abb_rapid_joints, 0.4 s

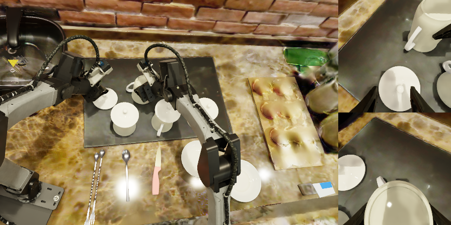R joints 35 135 112 -27 -17 -16, 467 80 83, 33 60 -73, 85 -52 -4, 78. L joints -4 91 52 -11 19 23, 398 225 96, 58 -38 -72, -55 -83 -1, 47. Camera 1 14 862, 45 -7 -89, 25 -95 20
T_ROB_R: MoveAbsJ [34.9,135.3,112.1,-26.7,-17.3,-16.4], vmax, fine, tool0;
T_ROB_R: g_MoveTo 78.4;
T_ROB_L: MoveAbsJ [-4.4,91.4,51.9,-10.8,19.4,22.5], vmax, fine, tool0;
T_ROB_L: g_MoveTo 47.2;

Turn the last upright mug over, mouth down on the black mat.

T_ROB_R: MoveAbsJ [34.9,135.5,110.8,-21.8,-17.9,-17.1], vmax, fine, tool0;
T_ROB_R: g_MoveTo 36.8;
T_ROB_L: MoveAbsJ [-5.6,95.9,49.9,-8.9,17.5,22.1], vmax, fine, tool0;
T_ROB_L: g_MoveTo 48.6;
